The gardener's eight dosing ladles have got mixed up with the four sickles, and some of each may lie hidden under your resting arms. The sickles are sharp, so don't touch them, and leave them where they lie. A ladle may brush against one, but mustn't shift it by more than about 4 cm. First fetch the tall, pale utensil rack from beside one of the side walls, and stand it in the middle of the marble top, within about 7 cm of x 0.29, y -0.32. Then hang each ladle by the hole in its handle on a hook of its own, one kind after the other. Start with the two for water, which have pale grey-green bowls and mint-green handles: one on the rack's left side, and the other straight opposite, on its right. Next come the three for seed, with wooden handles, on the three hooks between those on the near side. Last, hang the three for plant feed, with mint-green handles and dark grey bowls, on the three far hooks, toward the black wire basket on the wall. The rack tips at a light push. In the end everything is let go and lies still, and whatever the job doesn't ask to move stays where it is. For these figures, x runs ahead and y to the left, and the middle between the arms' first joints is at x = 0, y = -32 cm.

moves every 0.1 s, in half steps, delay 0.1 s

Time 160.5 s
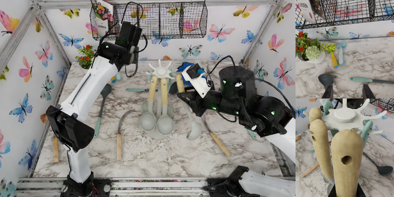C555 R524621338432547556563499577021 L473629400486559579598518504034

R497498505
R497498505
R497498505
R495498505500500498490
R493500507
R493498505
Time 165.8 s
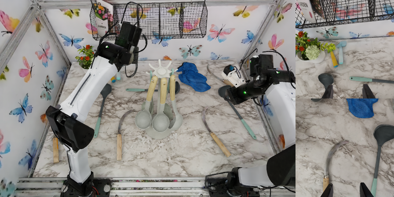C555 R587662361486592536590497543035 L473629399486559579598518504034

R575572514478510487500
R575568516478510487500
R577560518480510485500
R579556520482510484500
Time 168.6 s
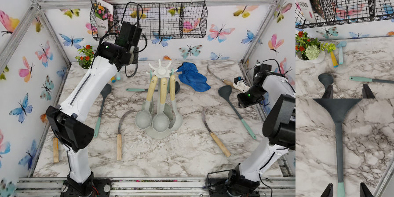C555 R616692370506599516595490531035 L473629399486559579598518504034

hold
hold
hold
hold
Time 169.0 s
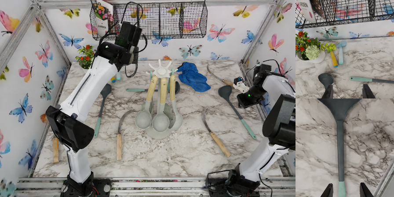C555 R616692369505599515594490531035 L473629399486559579598518504034

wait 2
R500512502496500503500
R500524500494500503500
R500544500489500506500
R500550500487502506500
R500538502490502503500
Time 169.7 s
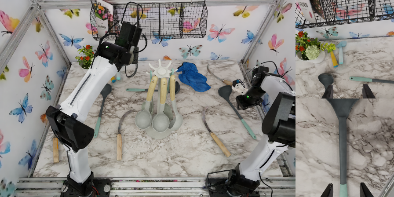C555 R615700367503600507595495532035 L473629399486559579598518504034

R501530506492500503500
R503522510496500503500
R503522510496502503500
R501524506494502503500
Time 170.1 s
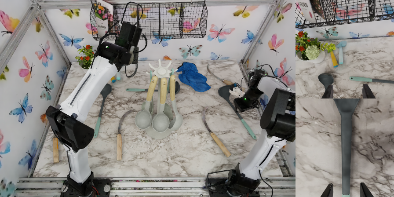C555 R615705367501600502595499532035 L473629399486559579598518504034

R501518508
R503514510498502500500
R503512510498500500500
R503510510
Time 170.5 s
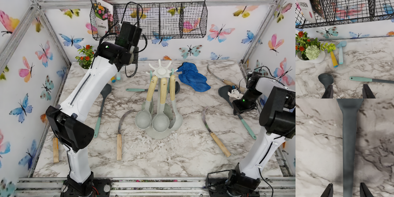C555 R615708367500600499595500532035 L473629399486559579598518504034

R503510510500502500500
R503508508500502500500
R503506508500502500489
R503506508500502500489
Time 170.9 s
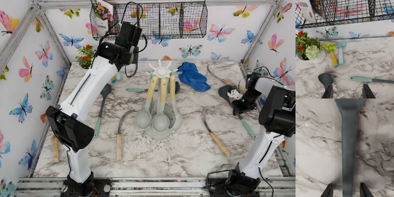C555 R615709367500600498595500532028 L473629399486559579598518504034

R501506506500502500493
R499506504
R499506504
R500506502
R500506502500500502475
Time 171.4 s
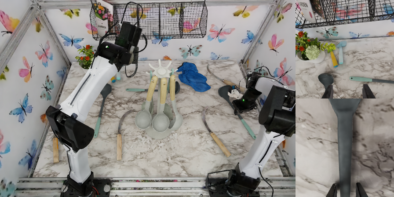C555 R616709368500600498595501532025 L473629399486559579598518504034

R501506504500500502475
R496506501498500502488
R496506501500500502488
R496506501500500502488
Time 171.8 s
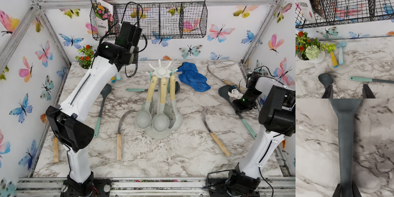C555 R616709368500600498595500532012 L473629399486559579598518504034

R498506498
R498506498
R498506498
R496506501
R496506501
R498506498
R498506498
R498506500
R496496501
R496486503
R491470507502496502490
R487454512504494501490
R469436526510486503490
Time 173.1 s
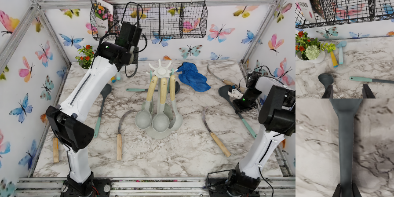C555 R616708368500600498595501532012 L473629399486559579598518504034

R449424541517478504490
R430426552523468503490
R423428557527464504490
R434432549527468504490
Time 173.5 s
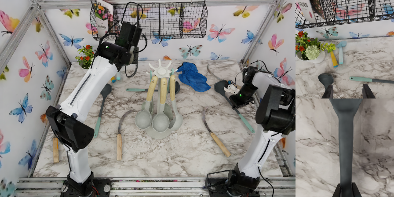C555 R608704374498600502590501543012 L473629399486559579598518504034

R435430557533466504490
R434428563537466503490
R438430563536468501490
R432430566539466503490
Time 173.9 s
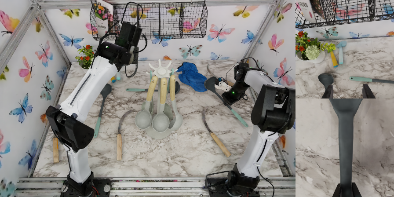C555 R597702381494599510582499558012 L473629399486559579598518504034

R428428568539464503490
R438428563539468503490
R430424566541466505490
R426424566541466507490
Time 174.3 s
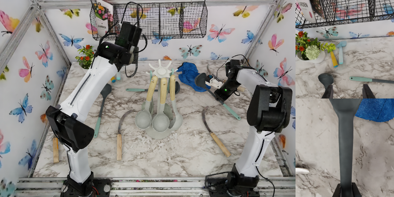C555 R587700387490598518572494569012 L473629399486559579598518504034

R434424561539468505490
R428420562541466507490
R422420563541464507490
R429424558539468507490
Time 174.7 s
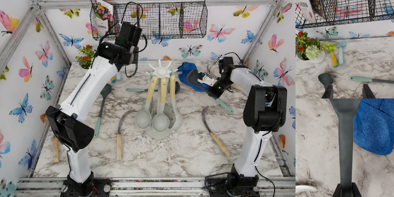C555 R578697393485596525563489577012 L473629399486559579598518504034

R423422559541466507490
R419426559542464509490
R429430554537468507490
R421430555540466509490
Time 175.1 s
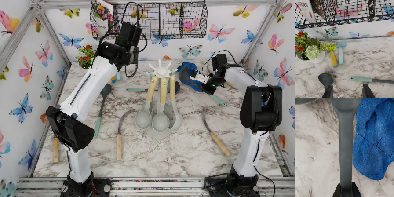C555 R568693399478591534550481584012 L473629399486559579598518504034

R415434556540464511490
R424444547536468509490
R416448548536466509490
R409448547538464511490
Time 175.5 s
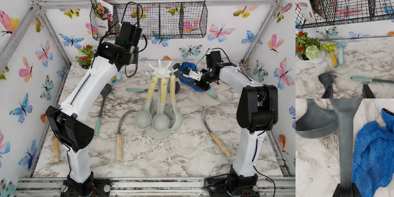C555 R556690404469586541537471588012 L473629399486559579598518504034

R421450543536468509490
R413448542538466511490
R409444543540464513490
R419444541536468511490
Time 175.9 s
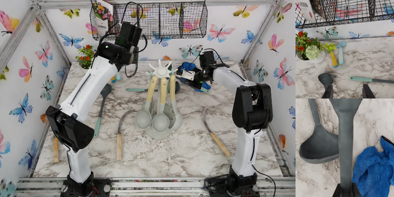C555 R545689408460580544525463589012 L473629399486559579598518504034

R412446538538464513490
R406444535540462513490
R419446529536468513490
R409448526538464513490
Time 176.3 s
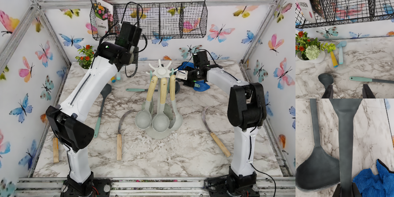C555 R536689411452575546514455588012 L473629399486559579598518504034

R401450526540462515490
R412450524536466513490
R406452519536464515490
R401454513539460517490
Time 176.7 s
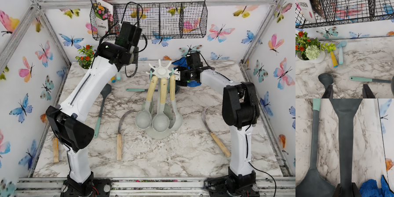C555 R524688413442567546502445583012 L473629399486559579598518504034

R413456512534464516490
R404462505536462515490
R397462502539460517490
R411462502534466516490
